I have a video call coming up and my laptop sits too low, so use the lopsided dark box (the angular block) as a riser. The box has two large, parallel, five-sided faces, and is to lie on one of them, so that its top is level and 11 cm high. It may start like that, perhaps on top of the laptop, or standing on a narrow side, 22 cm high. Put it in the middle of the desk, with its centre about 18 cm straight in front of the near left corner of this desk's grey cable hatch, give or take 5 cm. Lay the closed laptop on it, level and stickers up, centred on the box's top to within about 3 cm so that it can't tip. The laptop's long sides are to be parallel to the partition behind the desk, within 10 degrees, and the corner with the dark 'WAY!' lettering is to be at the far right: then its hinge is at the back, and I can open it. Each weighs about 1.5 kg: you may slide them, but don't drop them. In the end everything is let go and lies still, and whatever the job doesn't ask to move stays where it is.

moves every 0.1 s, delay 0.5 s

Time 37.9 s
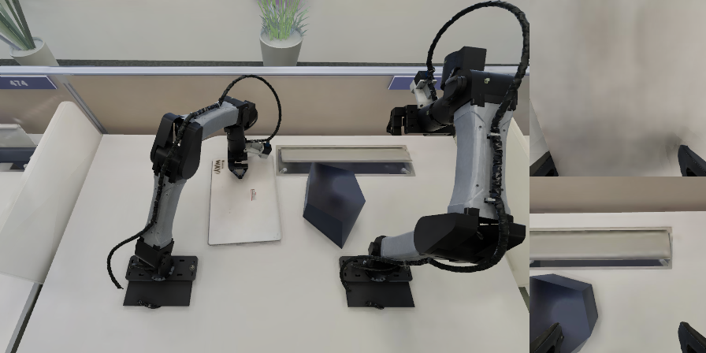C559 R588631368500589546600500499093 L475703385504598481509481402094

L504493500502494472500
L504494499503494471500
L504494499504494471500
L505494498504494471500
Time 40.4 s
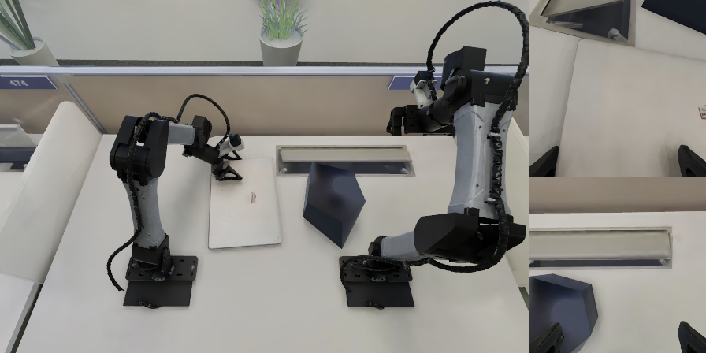C559 R588631368500589546600500499093 L475702381579560494510476403094

L510495438479504497500
L510495439479504497500
L510495438479504497500
L511495438479504496500
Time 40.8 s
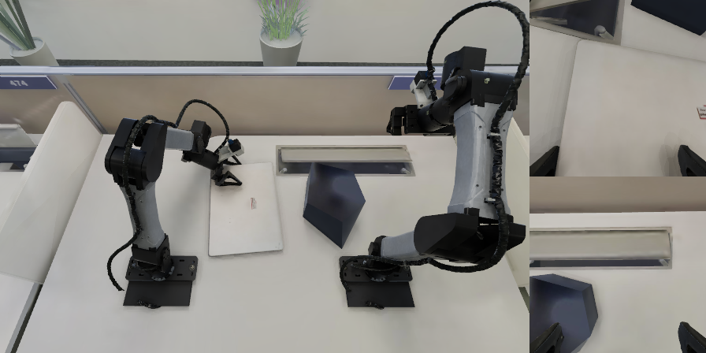C559 R588631368500589546600500499093 L476702375579560493511475404094

L510495439480504496500
L510495439480504496500
L510494439480505496500
L510494439480505496500
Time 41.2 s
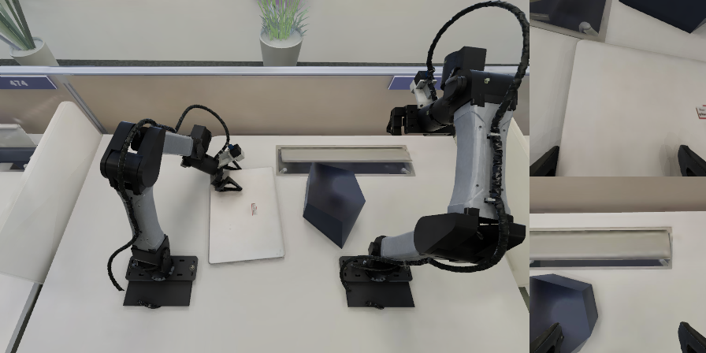C559 R588631368500589546600500499093 L476702370579560492510474404094

L510494439480506497500
L509494439480506499500
L509494439480507501500
L508494439480507503500
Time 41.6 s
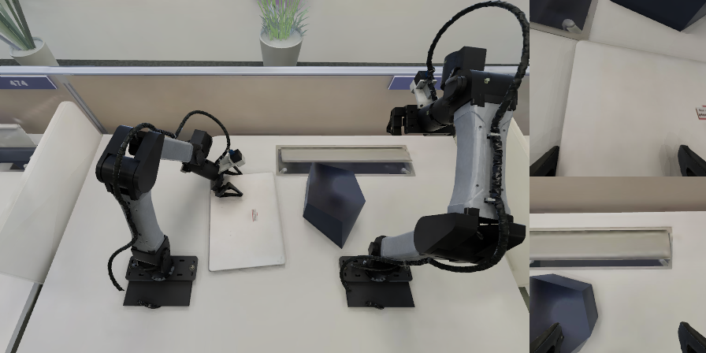C559 R588631368500589546600500499093 L477702365579560492510474404094

L507494439480508504500
L505493439480508504500
L504493439480508505500
L504493439480508505500
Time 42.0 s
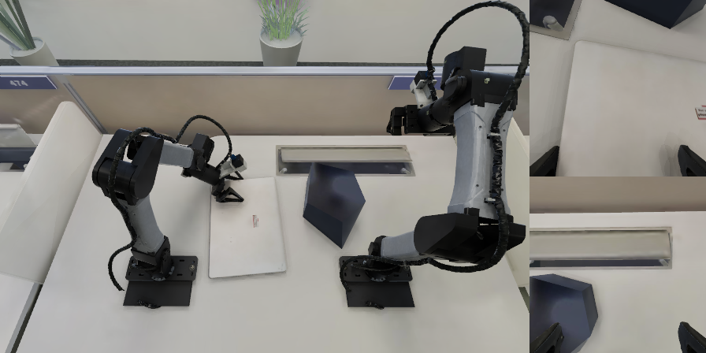C559 R588631368500589546600500499093 L479701360577562489508474404094

L503493439480507505500
L503492440481507505500
L502492440481507505500
L502492441481508505500
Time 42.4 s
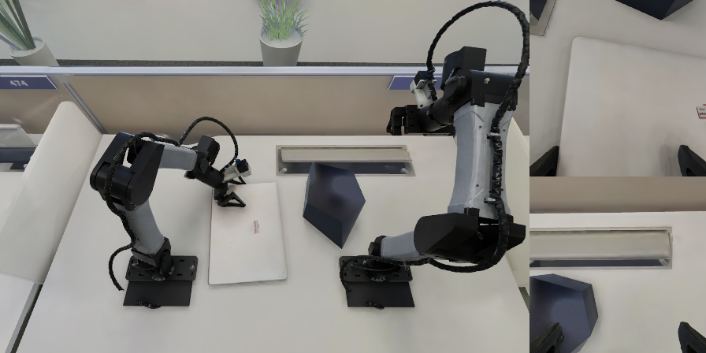C559 R588631368500589546600500499093 L480702356573567486507473404094

L501492443482507505500
L501491444482507505500
L501491443482508505500
L501491443482508505500
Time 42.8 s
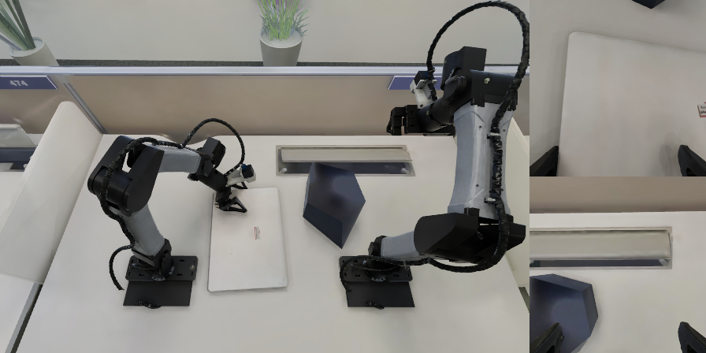C559 R588631368500589546600500499093 L482702351567572483505473404094

L501490444482508505500
L501490444482508505500
L501489443482508505500
L501489444482508506500
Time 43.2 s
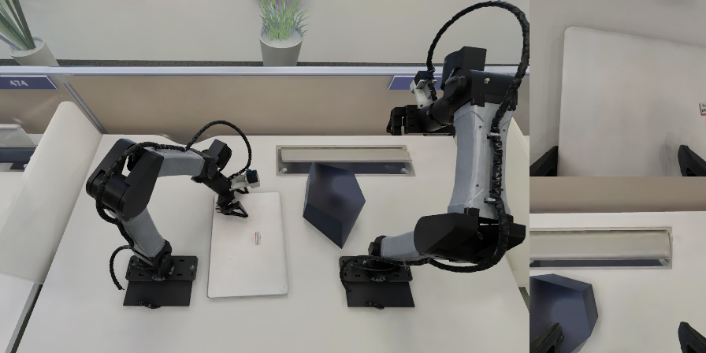C559 R588631368500589546600500499093 L483702347561577481503473404094

L501489445482508506500
L500489446483508506500
L500489447483508506500
L500489447484508506500
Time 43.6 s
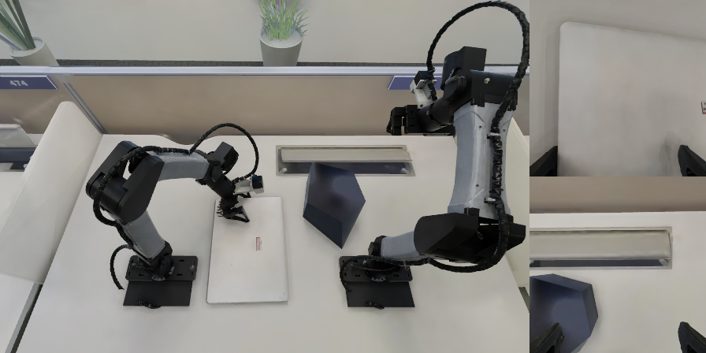C559 R588631368500589546600500499093 L485702342555581478500473404094

L500488447484508506500
L500488448484508506500
L498488453484506504500
L497488457484505502500
